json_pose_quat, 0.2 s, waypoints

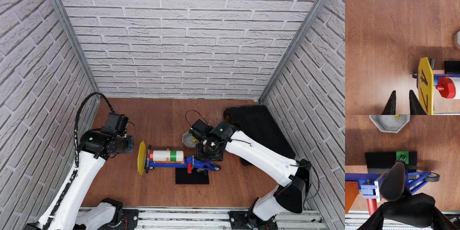R 218 -95 180, 16 -1 -99, -2 -100 1, 62. L 240 258 243, 48 -2 -88, 3 -100 4, 17. Camera -115 66 891, 63 -1 -78, 1 -100 2
{"right": {"position": [0.218, -0.095, 0.180], "rotation": [0.004, 0.997, -0.012, 0.080], "gripper": 0.062}, "left": {"position": [0.240, 0.258, 0.243], "rotation": [0.016, 0.968, 0.019, 0.249], "gripper": 0.017}}

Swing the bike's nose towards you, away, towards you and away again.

{"right": {"rotation": [0.004, 0.997, -0.008, 0.080], "gripper": 0.021}, "left": {"position": [0.237, 0.267, 0.254], "rotation": [0.022, 0.966, -0.005, 0.256], "gripper": 0.018}}
